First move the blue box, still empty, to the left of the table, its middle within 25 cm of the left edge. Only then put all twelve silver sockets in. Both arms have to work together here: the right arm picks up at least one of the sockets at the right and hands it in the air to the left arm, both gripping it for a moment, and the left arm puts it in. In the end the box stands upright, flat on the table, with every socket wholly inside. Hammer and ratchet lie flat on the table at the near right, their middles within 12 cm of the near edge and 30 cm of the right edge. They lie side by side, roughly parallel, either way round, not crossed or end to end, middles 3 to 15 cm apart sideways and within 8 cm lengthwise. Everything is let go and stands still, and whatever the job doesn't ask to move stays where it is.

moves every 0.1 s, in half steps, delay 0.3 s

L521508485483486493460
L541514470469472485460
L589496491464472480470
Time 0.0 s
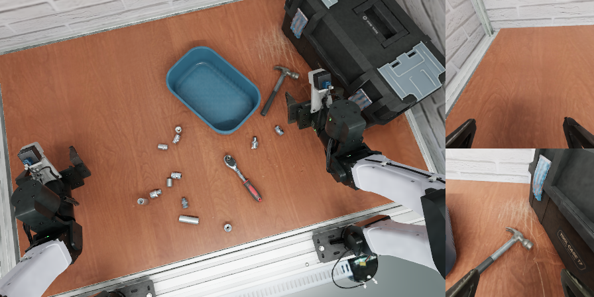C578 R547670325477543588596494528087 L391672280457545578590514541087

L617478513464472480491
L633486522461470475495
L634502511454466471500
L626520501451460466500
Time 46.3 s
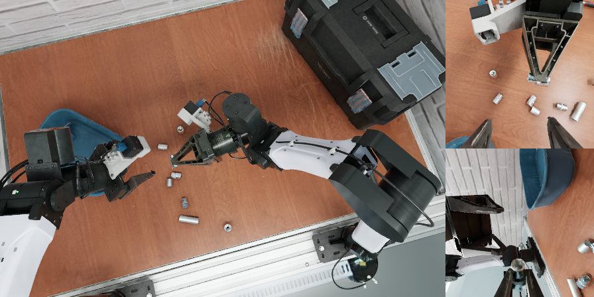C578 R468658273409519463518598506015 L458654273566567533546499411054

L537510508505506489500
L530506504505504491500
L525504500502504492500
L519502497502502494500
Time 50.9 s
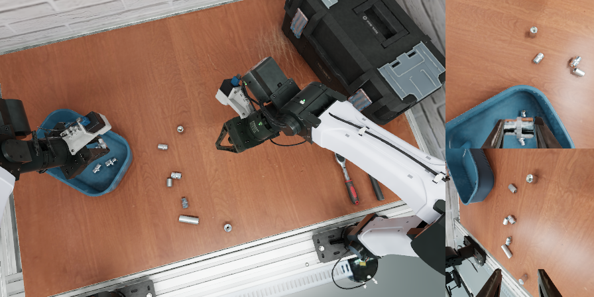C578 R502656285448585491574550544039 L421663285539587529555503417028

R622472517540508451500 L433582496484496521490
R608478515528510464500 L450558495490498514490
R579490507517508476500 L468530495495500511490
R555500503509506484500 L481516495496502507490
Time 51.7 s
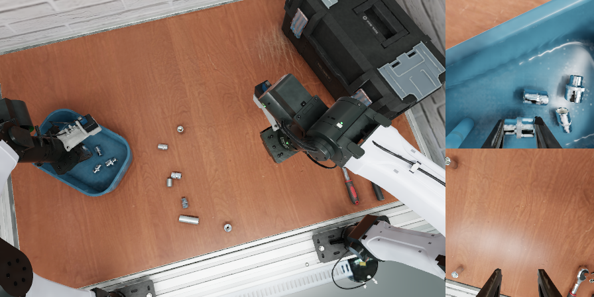C578 R525653287485597520585502552039 L405684286524596518560500420028

R521496499502506494500 L495510488495502503490
R515496500 L499510489
R509500498 L500508492
L500506492
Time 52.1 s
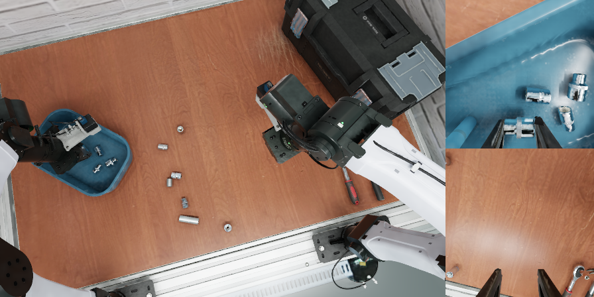C578 R527652287488597521586500551039 L404684285522596517560501420028

L502504492
L502502492
L504502493
L504502493
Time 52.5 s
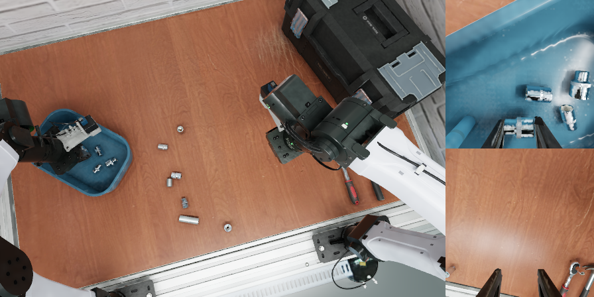C578 R528652287489597521586498551039 L404685285521596517559501419027

L504502495
L503500497
hold
hold
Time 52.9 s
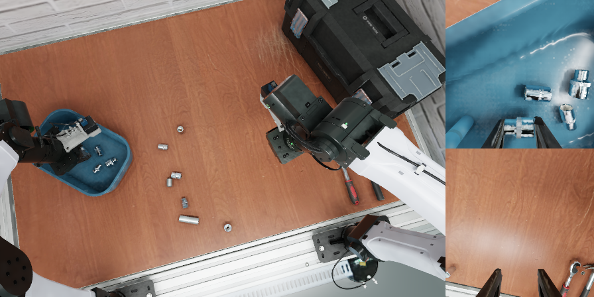C578 R528652287489597521587498550039 L404685285522596516559500420027

hold
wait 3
L502498501500500500514
L501498502500500500514
L514464485492502500511
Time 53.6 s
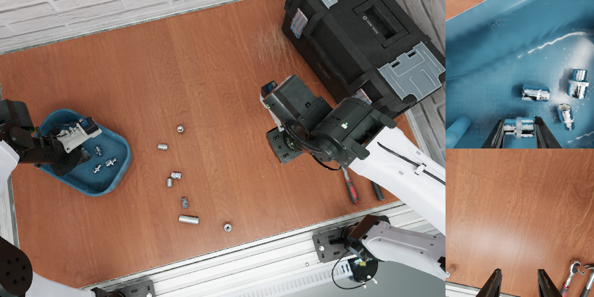C578 R528652287489597521587498550039 L404685284522596515559499420027

L527432468484504498500
L551392487488516507500
L571360515498532516500
L608380529502548523500
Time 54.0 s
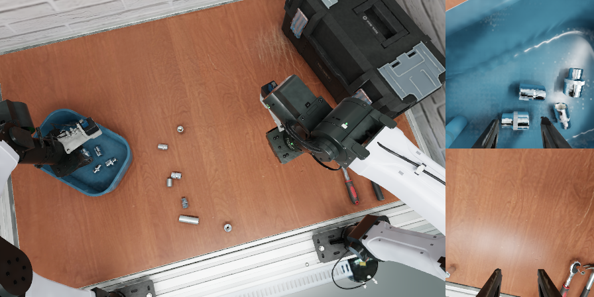C578 R528652287489597521587498550039 L405684281524597510559494420040

L631416521500558525500
L642464512497564528500
L640486517498564531500
L635514530505562528500
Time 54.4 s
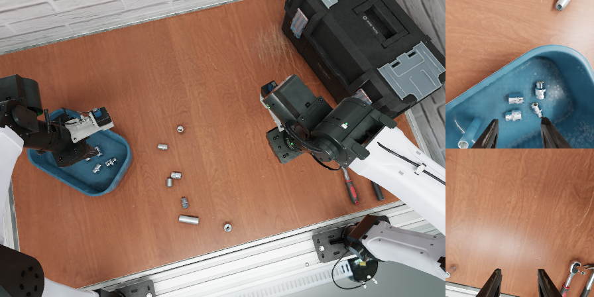C578 R528652287489597521587498550039 L421668287518598506540499408040

L633542538507560527500
L597576526504548522500
L564590524505536518500
L526580519505518512500
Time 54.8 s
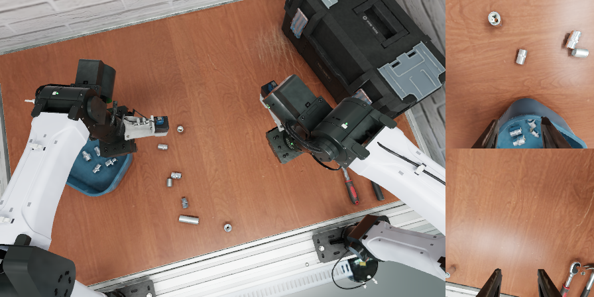C578 R528652287489597521587499550039 L444667288508600501509500400040

L502572515504508507500
L498554516505504505500
L498540516507504504500
L498528514506502502500
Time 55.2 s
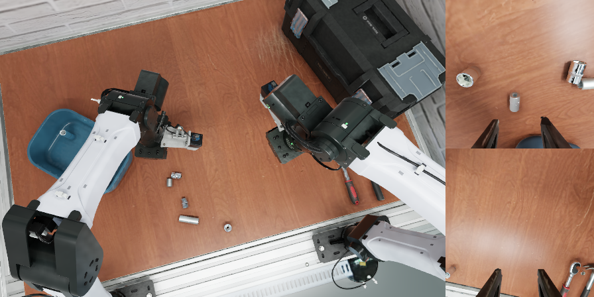C578 R528652287489597521587499550039 L455682288501600497490497401040

L499524512
L499518510
L499514510
L500512508
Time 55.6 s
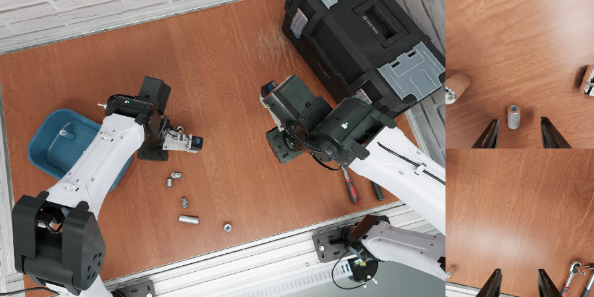C578 R528652287489597521587499550039 L455686288500600498489498401040

L500510508
L500510506
L498510506
L498508506
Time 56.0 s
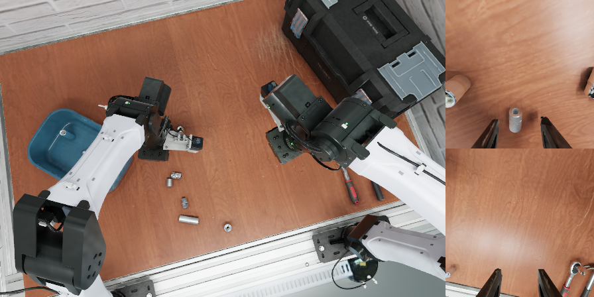C578 R528652287489597521587499550039 L455686288500600499489499401040

L499506504
hold
hold
hold
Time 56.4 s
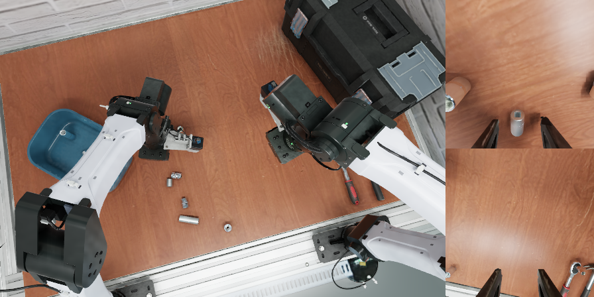C578 R528652287489597521587499550039 L455688289500600499489499401040

hold
hold
L500498500499500502465
L500500500499500502465
L500500500500500500482
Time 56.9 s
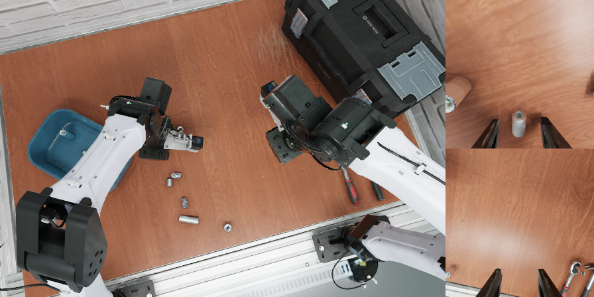C578 R528652287489597521587499550039 L455688289500600499489499401040

L498500499500500500493
L500498500500500500493
L500498500500500500493
L488464484493494502490
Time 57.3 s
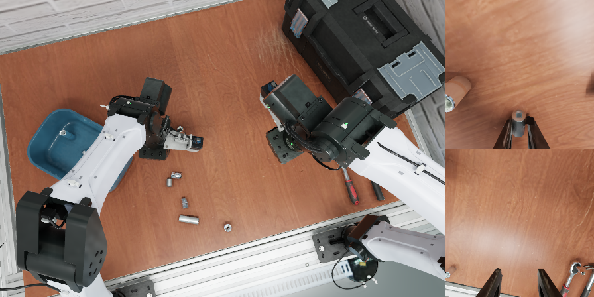C578 R528652287489597521587499550039 L455688289499600499489499401012

L477430471486488505490
L457388482491466502490
L441356503502446501490
L412362511508426500490
L395376511510414501490
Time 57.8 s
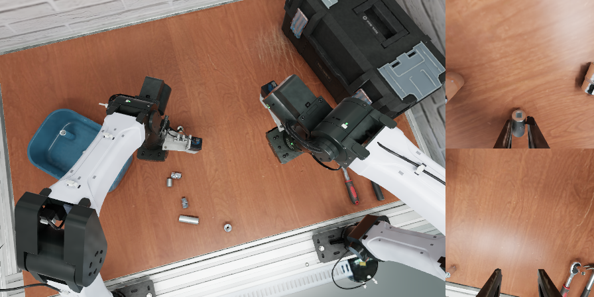C578 R528652287489597521587499550039 L453684287498600494492494401012

L383416503506408500490
L379448502504404499490
L377472510509404498490
L378484523513404499490
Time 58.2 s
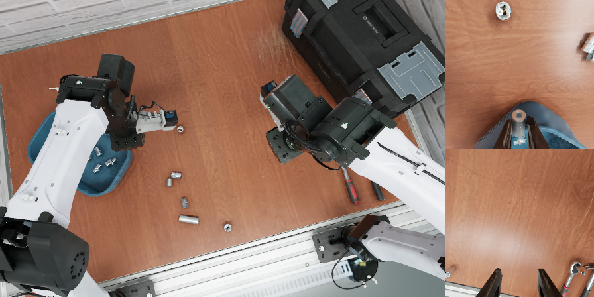C578 R528652287489597521587499550039 L437668292499600498531499405012

L387518527515414500490
L395552529512422501490
L426584519506444500490
L451602503501462498490
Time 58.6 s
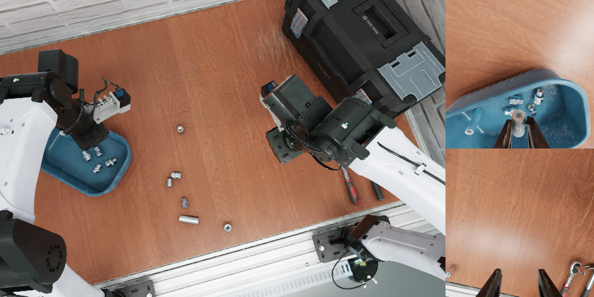C578 R528652287489597521587499550039 L418667292499600498567499426012

L475582500501478498490
L488554507502488501490
L493522517508492502490
L496506515508494500490
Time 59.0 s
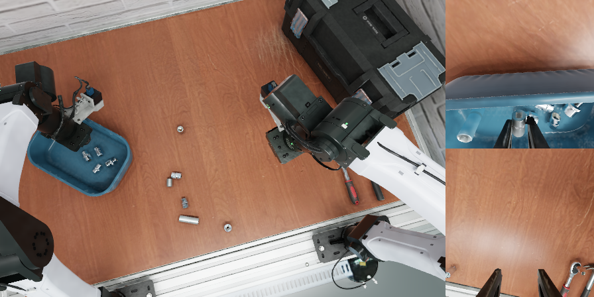C578 R528652287489597521587499550039 L406680291500600497585498448012

L497502510506496500490
L500498508
L501498504
L501498504
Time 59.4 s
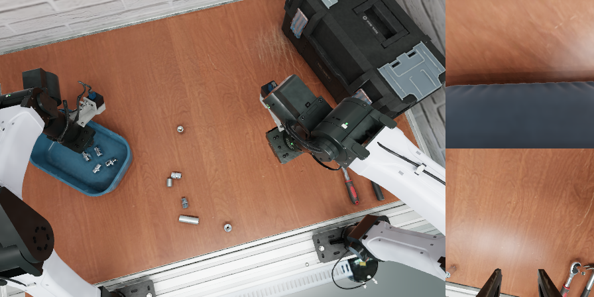C578 R528652287489597521587499550039 L405685292500600497586499450012

L501498502
L501496504
L501496502
L501496502
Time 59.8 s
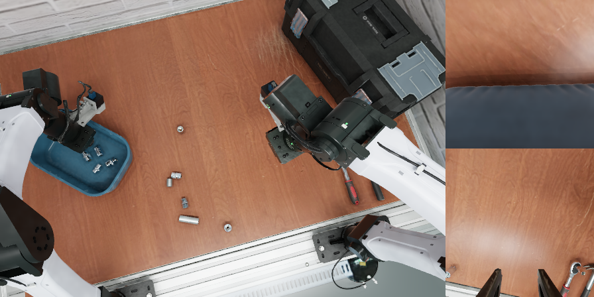C578 R528652287489597521587499550039 L405686292499600498587500450012

L501496502
L500496500
L500496500
L500496500
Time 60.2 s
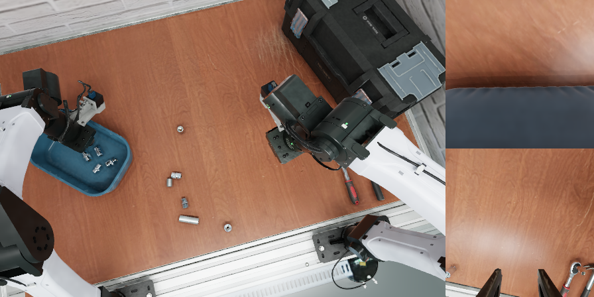C578 R528652287489597521587499550039 L405686292500600499587499451012

L500496500
L499496502
L500494500499500502514
L499494502499500502514
L514456487494494500512
L528416474486488498500
L562380494494482500516
L594358519503480503516
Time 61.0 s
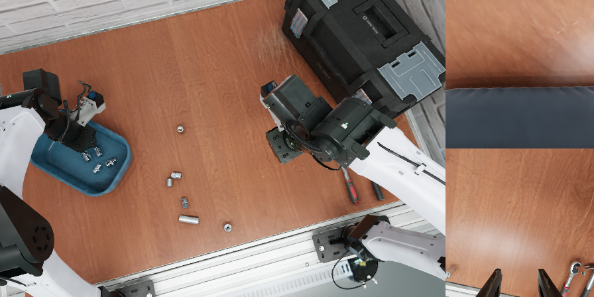C578 R528652287489597521587499550039 L405686292500600498587499451024

L641392522503482503509
L666436514499480502500
L675482504492478500500
L672502507492474500500
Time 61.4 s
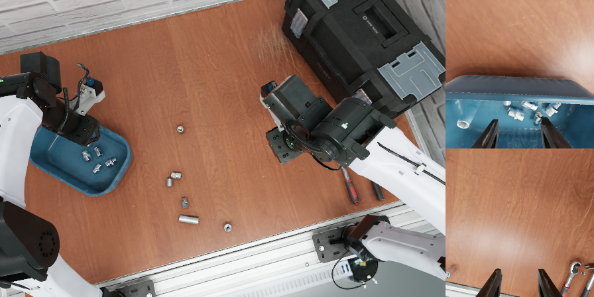C578 R528652287489597521587499550039 L414670295500600500590500457040

L668522529500476500500
L667546541502480499500
L633586530498484499500
L599612518496488501500
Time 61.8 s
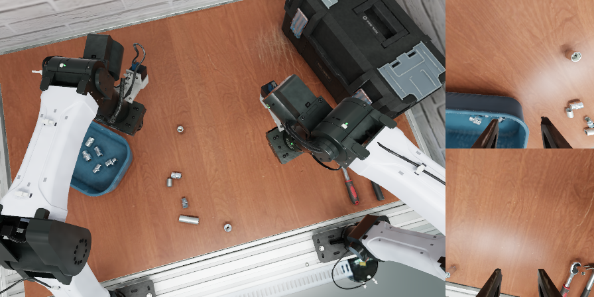C578 R528652287489597521587499550039 L444663299500600502592501462040

L550612505495488503500
L518604503495490505500
L503582505497494503500
L500566506
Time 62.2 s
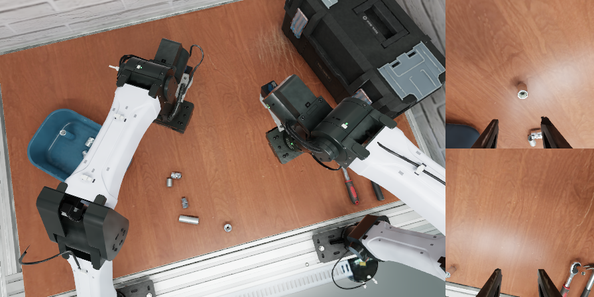C578 R528652287489597521587499550039 L468675301501600501594499465040

L498552506499498504500
L498546501
L497536503
L496534499495500505500
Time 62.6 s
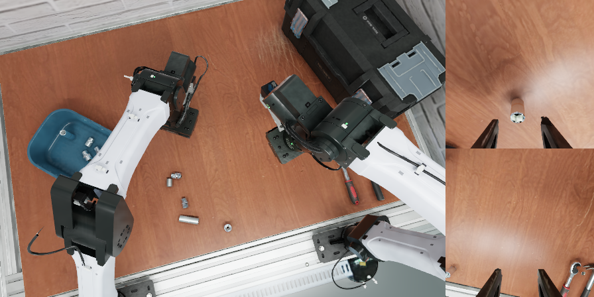C578 R528652287489597521587499550039 L468683300501600500595499468040

L496530499495500505500
L496528499495500505500
L496526499
L498524499
